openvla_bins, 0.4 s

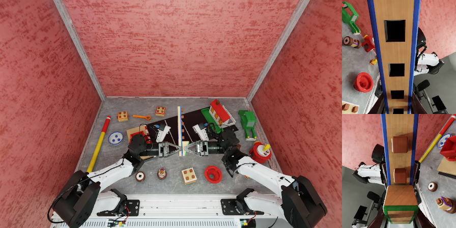R 68 155 697, -100 3 1, 1 16 99, 31. L 37 156 697, 100 -4 0, -1 -17 -99, 31. Camera 886, 1 -63 -78

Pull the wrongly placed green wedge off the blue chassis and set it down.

135 121 129 130 140 128 0 120 122 132 128 113 127 0
